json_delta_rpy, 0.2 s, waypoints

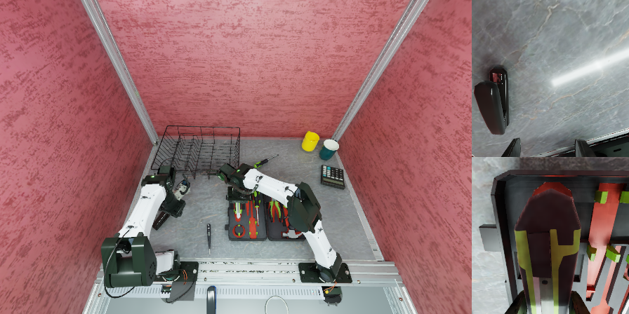R 282 44 63, 3 3 -100, 1 -100 -3, 34. L 207 313 115, 1 0 -100, -42 -91 -1, 43. Camera -113 58 898, 62 0 -78, 1 -100 1

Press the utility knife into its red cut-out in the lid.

{"right": {"position": {"x": -0.9, "y": -1.0, "z": -7.1}, "rotation": {"roll": -0.6, "pitch": 0.5, "yaw": -0.2}, "grip": 0.00}, "left": {"position": {"x": -0.1, "y": -0.1, "z": 0.2}, "rotation": {"roll": 0.0, "pitch": 0.0, "yaw": 0.1}}}
